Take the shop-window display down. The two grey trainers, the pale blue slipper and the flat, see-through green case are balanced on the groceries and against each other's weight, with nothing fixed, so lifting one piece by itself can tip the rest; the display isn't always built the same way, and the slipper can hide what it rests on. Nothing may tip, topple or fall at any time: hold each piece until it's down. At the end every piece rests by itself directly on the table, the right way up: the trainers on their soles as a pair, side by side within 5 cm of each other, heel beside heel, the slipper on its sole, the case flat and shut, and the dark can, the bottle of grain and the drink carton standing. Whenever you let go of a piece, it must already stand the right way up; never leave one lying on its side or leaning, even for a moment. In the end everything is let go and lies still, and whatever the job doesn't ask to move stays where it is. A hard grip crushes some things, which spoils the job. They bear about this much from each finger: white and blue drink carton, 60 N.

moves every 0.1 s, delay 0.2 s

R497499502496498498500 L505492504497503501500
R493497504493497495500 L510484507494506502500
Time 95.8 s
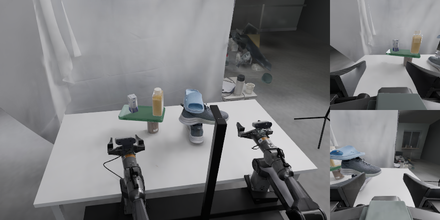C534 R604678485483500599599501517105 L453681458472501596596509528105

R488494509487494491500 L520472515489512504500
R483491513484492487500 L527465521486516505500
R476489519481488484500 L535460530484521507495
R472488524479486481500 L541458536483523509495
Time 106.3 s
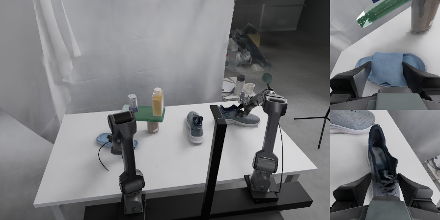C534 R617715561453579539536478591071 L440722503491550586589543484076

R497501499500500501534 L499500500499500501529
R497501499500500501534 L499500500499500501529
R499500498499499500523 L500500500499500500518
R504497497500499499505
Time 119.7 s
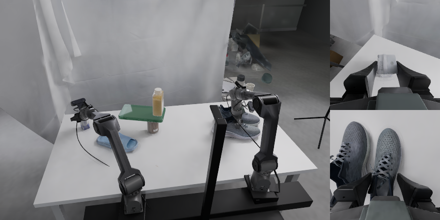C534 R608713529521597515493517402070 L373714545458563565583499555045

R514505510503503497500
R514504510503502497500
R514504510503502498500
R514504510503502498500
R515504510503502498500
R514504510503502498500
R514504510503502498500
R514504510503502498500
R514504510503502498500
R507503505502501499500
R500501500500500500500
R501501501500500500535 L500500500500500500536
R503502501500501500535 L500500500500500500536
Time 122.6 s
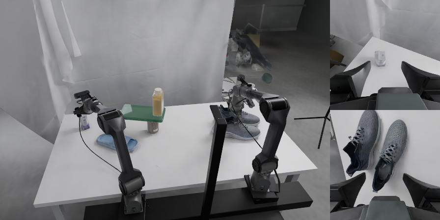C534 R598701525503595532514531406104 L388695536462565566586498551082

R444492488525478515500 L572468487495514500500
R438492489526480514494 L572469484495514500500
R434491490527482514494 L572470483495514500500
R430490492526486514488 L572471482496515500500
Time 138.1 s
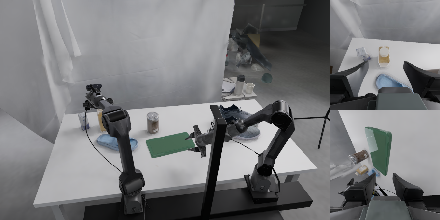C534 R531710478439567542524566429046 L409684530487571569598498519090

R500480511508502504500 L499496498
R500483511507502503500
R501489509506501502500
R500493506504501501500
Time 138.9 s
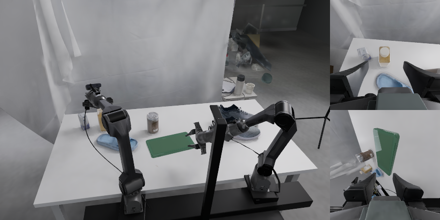C534 R531705480437562547521572434046 L408683529487571569598499519090

hold
hold
hold
hold
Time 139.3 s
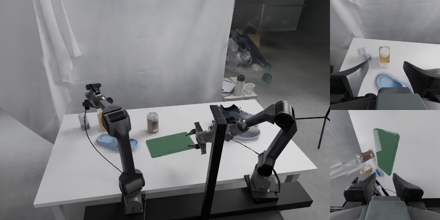C534 R531705480437562547521572434046 L408683529487571569598499519090

hold
hold
hold
hold
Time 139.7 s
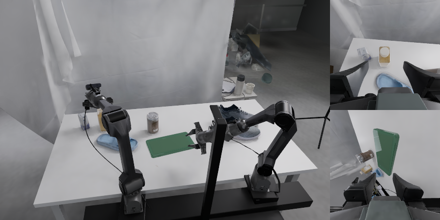C534 R531705480437562547521572433046 L408683529487571569598499519090

hold
hold
hold
hold
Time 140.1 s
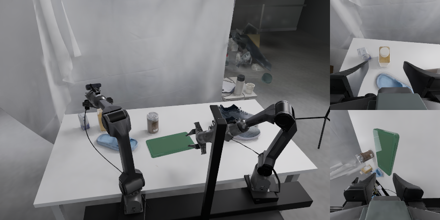C534 R531705480437562547521572433046 L408683529487571569598499519090

done
